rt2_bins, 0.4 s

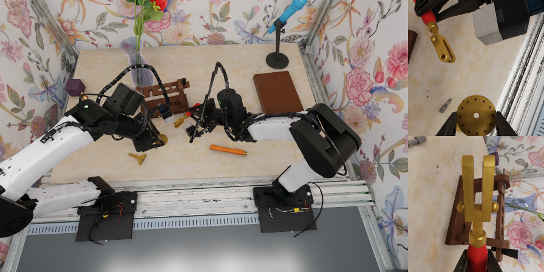R 281 1 135, 46 80 -39, 40 21 89, 18. L 159 105 179, 16 -49 -86, -91 -40 5, 43. Camera -191 -34 829, 47 -1 -88, -4 -100 -1

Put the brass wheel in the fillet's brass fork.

0 141 140 141 149 89 153 255 131 122 138 128 127 156 255
